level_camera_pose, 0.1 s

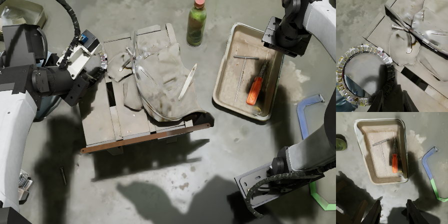R 286 744 374, 10 98 14, 91 -3 -41, 38. L -187 678 266, 34 85 40, 75 1 -66, 29. Camera 1054, 0 97 26, 100 0 0
R571686344510598514591497459038 L453669316534585540575501434029

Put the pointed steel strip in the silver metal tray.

R568676340512598513591494458037 L450667312530586542578503438030
